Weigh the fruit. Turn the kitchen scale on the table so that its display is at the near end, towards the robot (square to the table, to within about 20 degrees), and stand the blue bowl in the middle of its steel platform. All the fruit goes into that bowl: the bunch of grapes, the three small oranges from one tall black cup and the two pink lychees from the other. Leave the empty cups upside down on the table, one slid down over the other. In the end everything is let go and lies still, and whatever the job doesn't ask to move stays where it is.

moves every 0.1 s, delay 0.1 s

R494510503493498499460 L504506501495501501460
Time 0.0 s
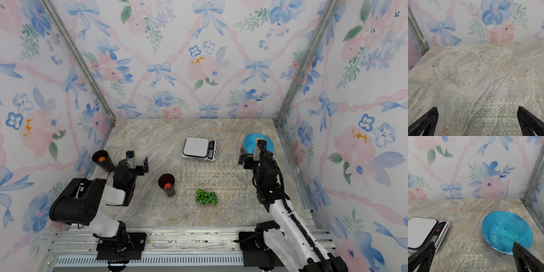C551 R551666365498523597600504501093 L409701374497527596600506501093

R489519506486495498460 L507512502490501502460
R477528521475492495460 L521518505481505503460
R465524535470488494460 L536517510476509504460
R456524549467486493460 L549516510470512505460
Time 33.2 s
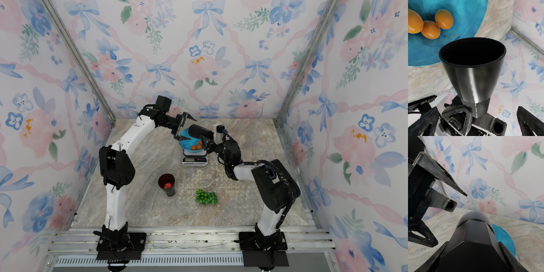C551 R499672392441503581579525557057 L481668395583554512532436570092

R571494515476519480490 L473491483531503522500
R571517506468518476490 L476504465539503533500
R569542498460516474490 L479509455545505540500
R564569487451513472490 L477511449548505543500
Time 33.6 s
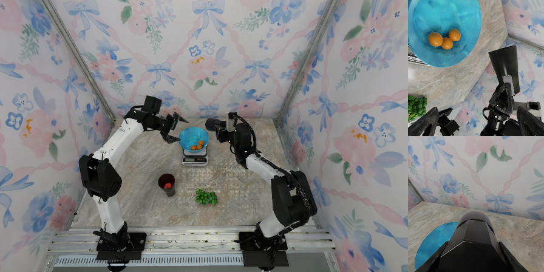C551 R519665400460526588592518536057 L471664385572565525547428552092

R561582478446512472490 L473509453551505544500
R553581477448510474490 L466509457551504544500
R549577475450508477490 L463508459552503544500
R535564479462505484490 L461512457550504542500
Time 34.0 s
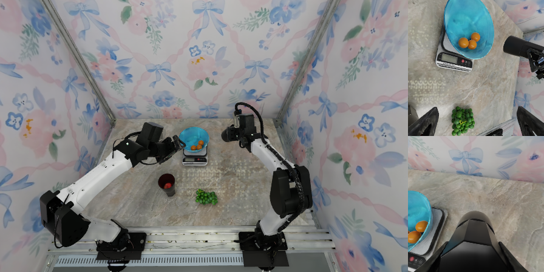C551 R536681401483568572598505518057 L465668360548572550578439513092

R523550484473503490490 L461514453548505541500
R512541485481501495490 L462525453546507538500
R507535489486501497490 L465534452544509536500
R505528490489501499490 L472531469535506528500
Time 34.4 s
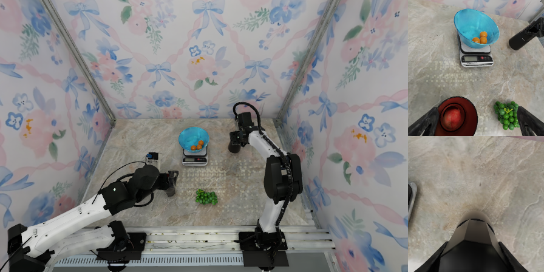C551 R542695399494585553599498514057 L457677336536558573593472476092

R504523491491501499490 L479520485527502520500
R504515492493501500490 L486502503519496512500
R504510492494501500490 L490497507512495508500
R502508494496501501490 L494495507508495505500
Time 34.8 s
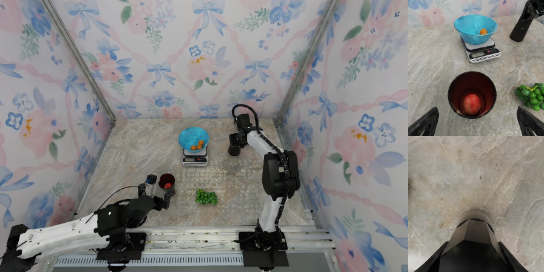C551 R542700399495587549599498514057 L452684328534545582593495464092

R500506496497501502490 L495497506505496504500
R500506496497501502536 L496499505504496504500
R501507496497501502536 L497501504503497504500
R501507496497501502529 L497502503503498504500
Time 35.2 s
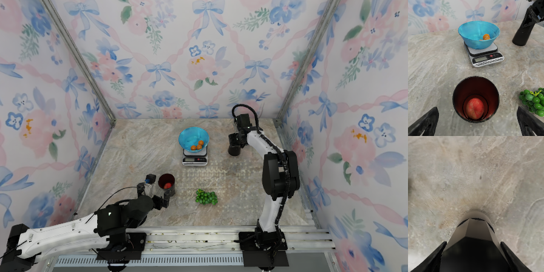C551 R542700399495587549599498514077 L451683329532542585594497466092

R502507496496501502500 L498503501501499503500
R501508495496501502500 L499502500
R501508495496501502500
R500509493496500502500
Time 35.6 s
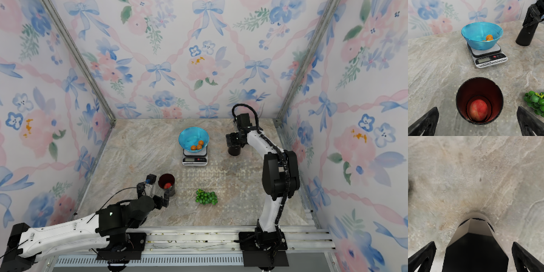C551 R542699400495587550599498514091 L451683329529542586595500467092

R501509493496501502500
R501507493496501501500
R501507494496500501500
R500506494497500500500
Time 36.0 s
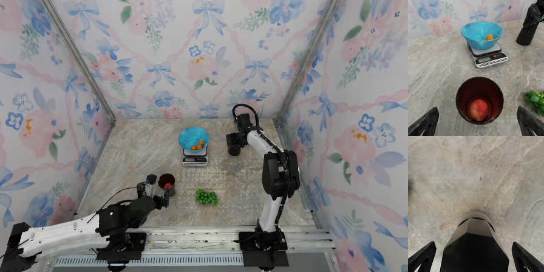C551 R542700399494587549599499514091 L451683329529542586595501467092

R500504496
R500502498
R500502498
R500501498
R500501498
R500501498
hold
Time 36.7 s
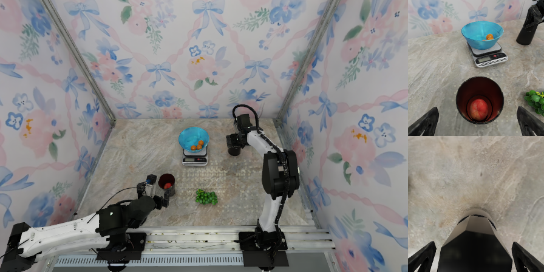C551 R542701398494588547599500514091 L450683329529542586595501467092

hold
hold
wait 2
R501493493498500500500 L507502502500501498500
R502487485496500499500 L513505505500502496500
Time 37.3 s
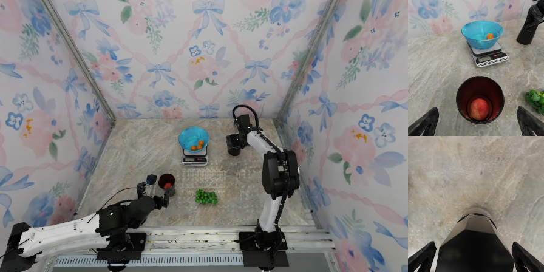C551 R542702398494589546599500514091 L450684329529542586595501467092

R502471486499500500500 L517515510501503495500
R501453490504500501500 L518524514502503494500
R506435498515502502500 L513533518503502495500
R510424504523503503500 L511531519504502495500
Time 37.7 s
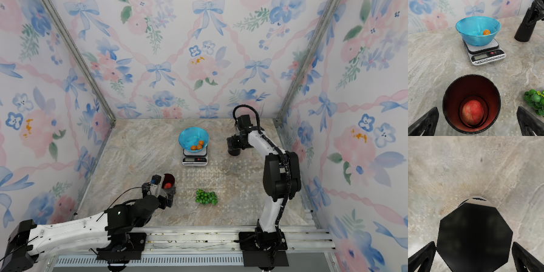C551 R543699393495591542599500514091 L454691332531543585594500466092

R530430502531508503500 L506530517503501497500
R549444497535512503500 L503528514502500499500
R547463500530511502492 L503515511503500498460
R532467512527508501492 L503504508503500496460
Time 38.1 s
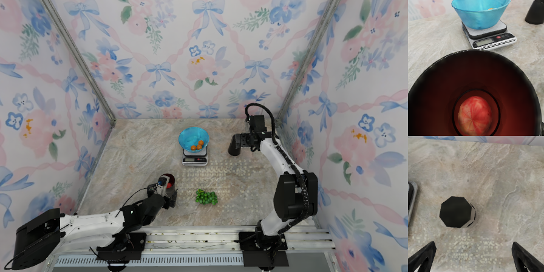C551 R554683388498579562600500504090 L454706336527548583594505466083

R513469521521503500495 L503493507504500494460
R502475518515500500500 L501493505504499495460
R500477513512500500500 L499495504503499497460
R500480510510500500500 L498497503502499498460
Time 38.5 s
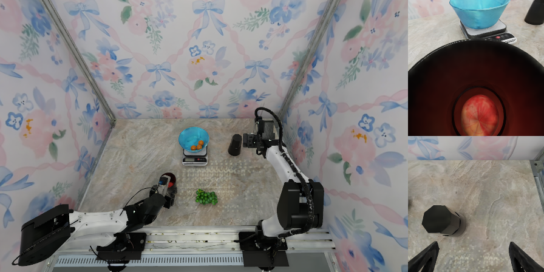C551 R560680390501570571600500499084 L455706337529546584594503466066

R500482508508500500500 L497495502501499500490
R500482507508500500500 L497493502500499501490
R499483506507500500500 L495483500499499503490
R500486504505500500500 L494474499498499504490
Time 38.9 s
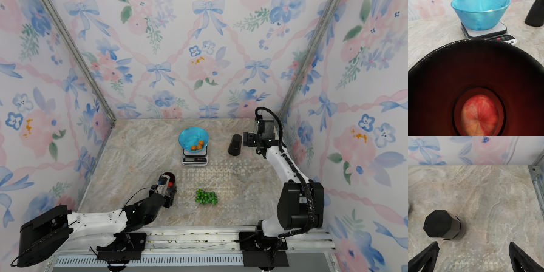C551 R560678391501567574600500499084 L454705337529546584594503466066

R500492503 L502463510496494502490
R500497502 L508461519493489502490
L520464534491483503490
L528468544490480503490
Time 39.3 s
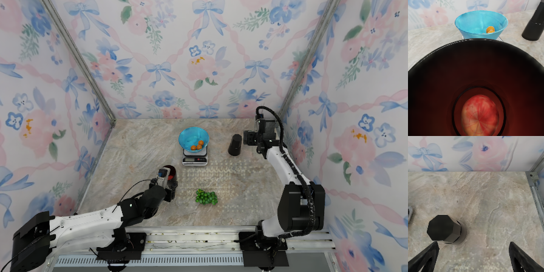C551 R560676392501564576600500499084 L458692341526547584596501470066

L534469549490479501490
L536466550492479498490
L539467548489480492490
L541473545485481488490
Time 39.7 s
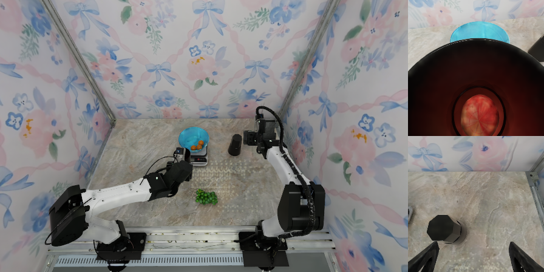C551 R560676392501564577600500499084 L475682358512556582599498487066

L540481546479480479490
L539487545474480472490
R500503499 L533494548473480467490
R500504499 L528498550473481464490
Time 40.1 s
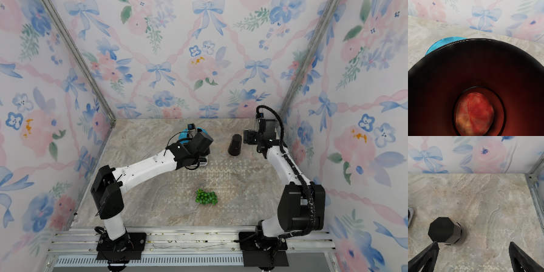C551 R560675393501564577600500499084 L492672378512565575596473508066

R500504499 L519507545476483469490
R500504499 L514513539479485474490
R500504499 L507514518484491484490
R500504499 L504511501488496491490
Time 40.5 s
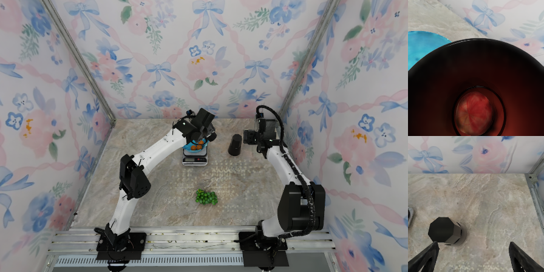C551 R560675393501564577600500499084 L498672398521572566579447532066

R500503499 L500504491492499496490
R500503499 L500497493496499497490
R500503499 L501494495
R500502499 L500494496
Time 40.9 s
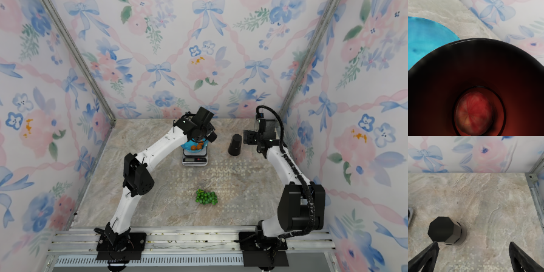C551 R560675392501564577600500499084 L498676398523576561576447538066

L500494497
L500496498
L500497498
L500497499
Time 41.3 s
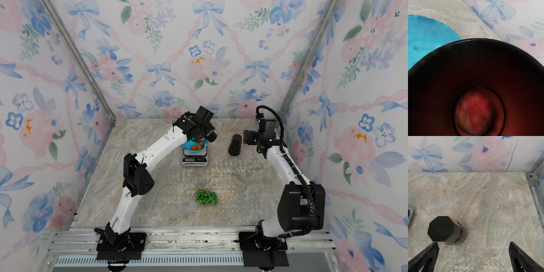C551 R560675392501564577600500499084 L498675397523576560575446539066

hold
L501498499
L501498500
L501498500
L501498500
L501498500
L501498500
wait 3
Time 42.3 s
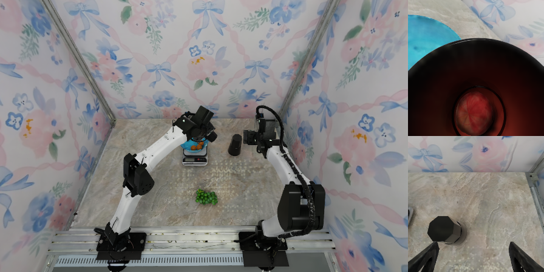C551 R560675392501564577600500499084 L498674397523576560574446539066

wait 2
L501507492496504502490
R500499500 L503514485491507504490
L514504490492509491490
L524495499494508478490
L520506502490507471490
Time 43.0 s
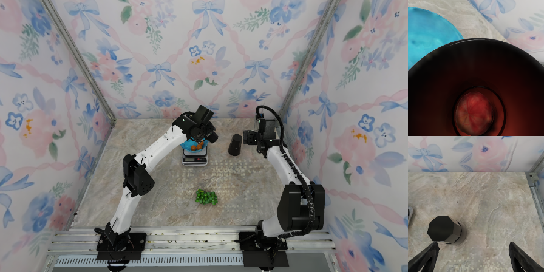C551 R560675392501564576600500499084 L500674395529578556575445538066

L512510501487506467490
L499507504486503467490
L496500506487502467490
L500494504489502471490
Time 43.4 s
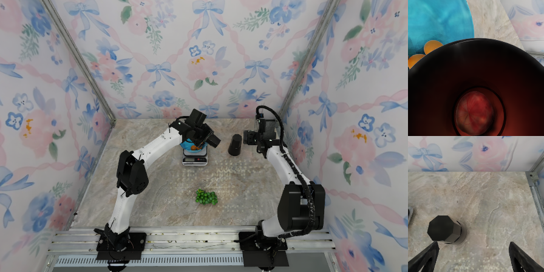C551 R560675392501565576600500499084 L501684394549576542561435546066

L503492501491503475490
L504491499492504478490
L502490498493504479490
L499489499493503480490
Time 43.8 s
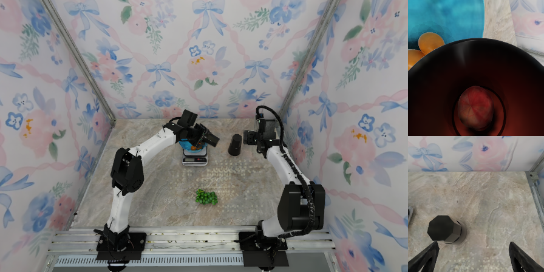C551 R560676392501565576600500499084 L500686395564569534547430553066

L497488500493503480490
R496494503504499502500 L497487501493503480490
R493490506506499504500 L496487500493503480490
R472480507514495514500 L495486499493503480490
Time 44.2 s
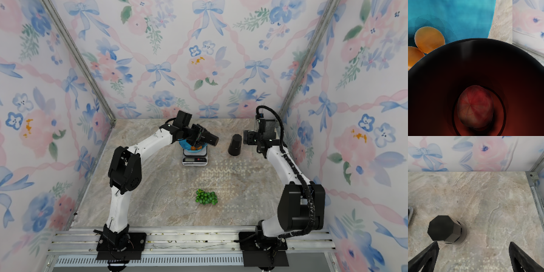C551 R559675392500565576600501499084 L499687397573561529536428559066

R453471507522490524500 L495485498492504480490
R432468498527484534500 L492482497489503480490
R422464491529480540500 L490480496487503480490
R420465485527479543500 L489483494487503485490
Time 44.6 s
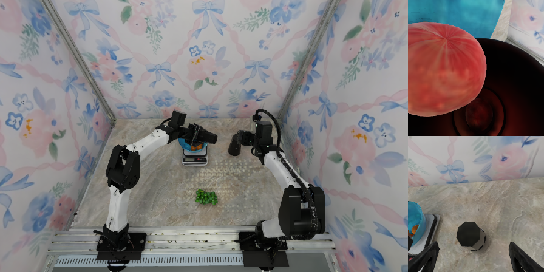C551 R547673392481552584597522509084 L497686398582552524525429566066

R421467482524478543500 L490486492488503490490
R425472481519478540500 L495476492493503493490
R429476482516479538500 L498464493496503494490
R446479489513484529500 L499454496499502494490
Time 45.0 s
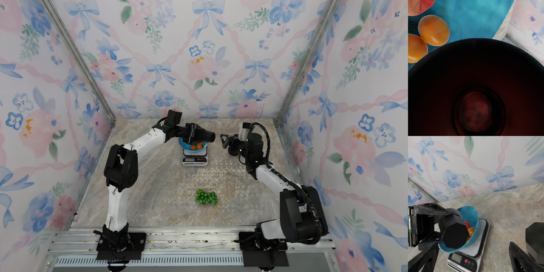C551 R523671387449524582578554532084 L495684398585548520520434572066

R463483492510488522500 L498450497501502494490
R483480495509494514500 L497464494499502496490
R493482495508497509500 L497477492498503497490
R496490495506498504500 L496488492497503497490
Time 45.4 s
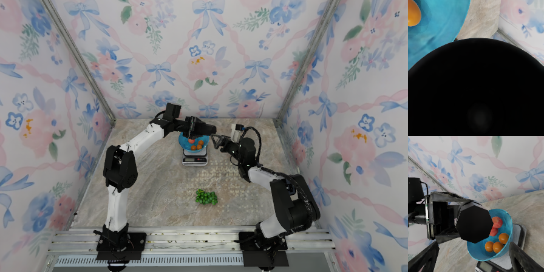C551 R512668386437508577561566543084 L495673399587545522518431570066

R497497495504499502500 L496492492497503497490
R497500495 L497491494498503497490
R497502495 L497491494499502497490
R498503496 L497491496499502497490
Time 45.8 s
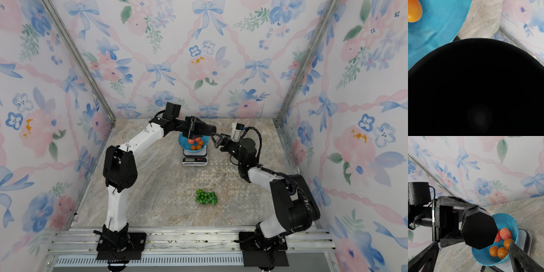C551 R511666385436503577559566546084 L495673398587545520519433572066

R499502498 L497491497
L498495498
hold
L500503499
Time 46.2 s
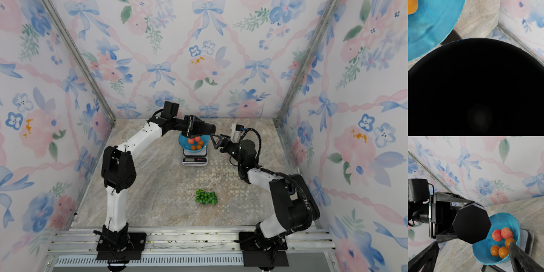C551 R511666384436502577558566547084 L494670397588543519518432571066

L500504500
L500504500
L500504500
L500504500
L500504500
L500504500
L500504500
L500503501
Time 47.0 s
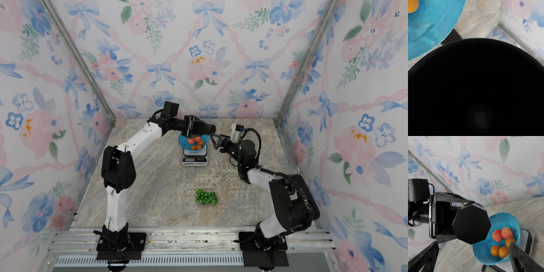C551 R511666384436502576558566547084 L494670397588543518518433572066

L500502501
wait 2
R498500506499501500500 L500500500
R497499512499503499500
R488499521498503499500
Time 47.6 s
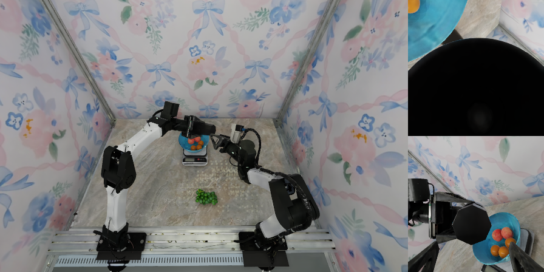C551 R510667384435503576558566547084 L494670397588543518518433572066

R481495528499503499500
R478489531501503500500
R480488530502503500500
R488486524503503501500
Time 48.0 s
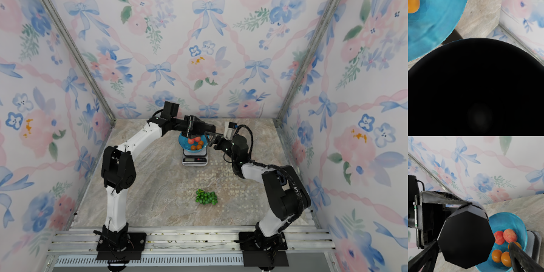C551 R503669390435506576559567545084 L494670397588543518518433572066

R493484518503502501500
R498485512503502501460
R499485508503502501460
R501488507503502501460
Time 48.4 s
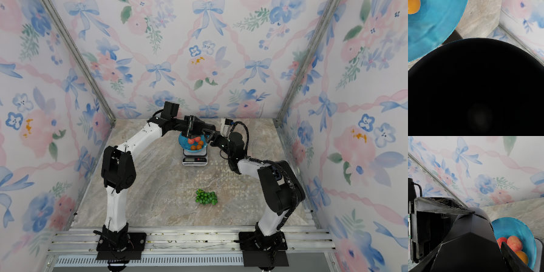C551 R500668394434505575558567546062 L494671397588543518518433572066

R504489508502503501460
R503489508502503501460
R504489508502503501460 L501498499
R503490508502503501490 L501499500500501500528
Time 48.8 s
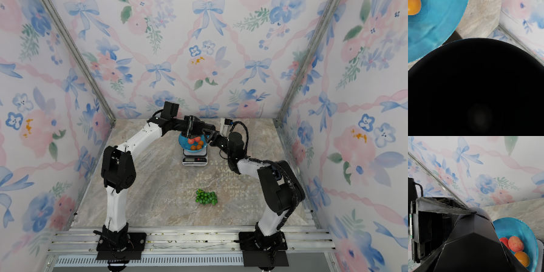C551 R499668394434505575558567547059 L494671397588543519518433572066

R504490507502503501490 L500499500500501500528
R503490506502503501490 L500500500500500500523
R501493501 L500499499
R500496499 L494503492497502501500
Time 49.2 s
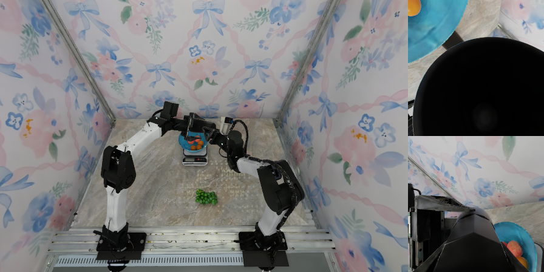C551 R500667396436504577560566546059 L494671397588543519517433572092

R499497498 L486506486495503502500
R501498497499499498490 L474500482495503502500
R502498497498500496490 L463494480495503502500
R514500496493502489490 L456491482496503502500
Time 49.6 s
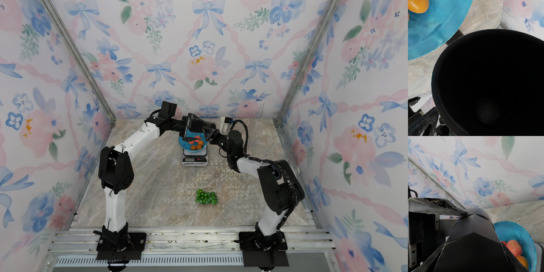C551 R500668396436506577560567544059 L490669395588544517519434573093

R525500495489504482490 L454489485499502503500
R536492490486505476490 L471500473511512507500
R542488486484505472490 L489512461522521511500
R544495477479504468490 L503526450532530515500
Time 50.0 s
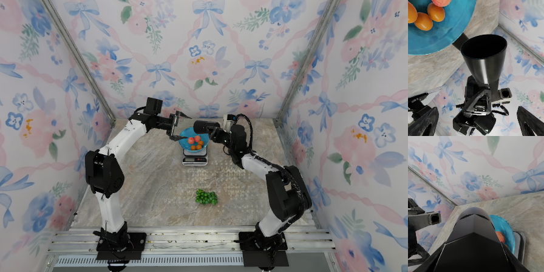C551 R507666396442523578571561535059 L477663391587546517524430567093

R546506470475503466490 L512534444538536518500
R549519462469501464490 L514536443543540518500
R552527457465500462490 L511536445546542518500
R554517456467499463490 L507533449547543517500
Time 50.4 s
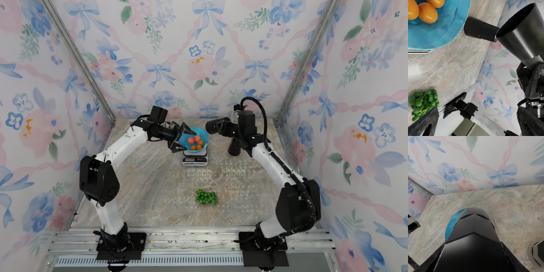C551 R520659393458551575588542521059 L481669374584554504551418526093

R555508458469498465490 L504531451548544516500
R555511465471498467490 L503530453548544515500
R554515469471498469490 L502529454547545514500
R540523472474498476490 L501530456546546514500
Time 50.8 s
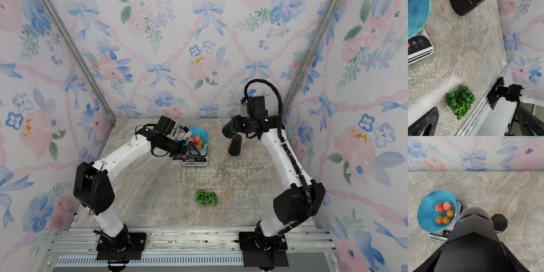C551 R536652388480574564598516513059 L485675357577564495558427463093

R527525474478497483490 L501532458546547515500
R514524476483497490490 L498534458545547515500
R507517481488497494490 L496535459544548516500
R504512487492498497490 L498532464542546514500
